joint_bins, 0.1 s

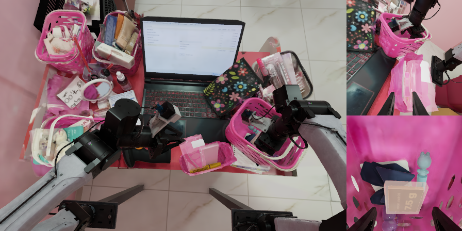R joints 1 100 71 -67 3 -52, 283 -314 73, -11 -5 -99, 79 -61 -6, 78. L joints -35 84 58 -13 43 -1, 256 -9 203, 8 -88 -47, -85 -31 44, 25. Camera 170 -7 735, 28 3 -96, 4 -100 -2

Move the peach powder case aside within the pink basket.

128 130 127 128 131 128 211 135 125 134 110 129 128 71
